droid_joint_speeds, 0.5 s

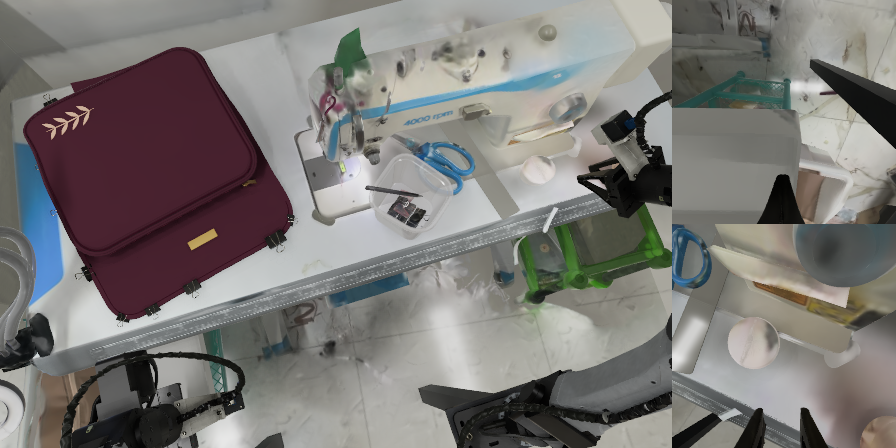R joints -52 110 74 -42 -38 -71, 318 -488 63, 58 25 -78, 39 -92 -1, 26. L joints 3 75 20 -34 0 92, 147 257 -39, 2 0 -100, -100 -2 -2, 0. Camera 143 -10 751, 30 -7 -95, -29 -96 -1

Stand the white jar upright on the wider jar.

[0.08, 0.01, 0.00, -0.01, -0.01, -0.03, 0.72, 0.00, 0.00, 0.00, 0.00, 0.00, 0.00, 1.00]
